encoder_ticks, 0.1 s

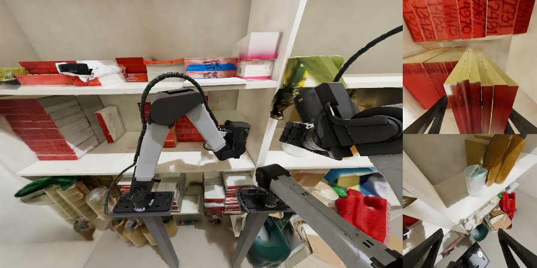R joints 14 7 52 -88 42 35, 61 -330 232, 68 -51 -52, -62 -78 -5, 93. L joints -72 115 55 54 -73 -93, 288 -128 163, 100 2 -3, 4 -6 100, 80. Camera -242 12 443, 86 -1 -50, -2 -100 -2
2206,2132,2639,1047,2521,2448,93,1232,3360,2675,2663,1220,994,80

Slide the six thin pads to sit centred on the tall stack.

2206,2132,2639,1047,2521,2448,93,1182,3320,2642,2668,1199,991,80
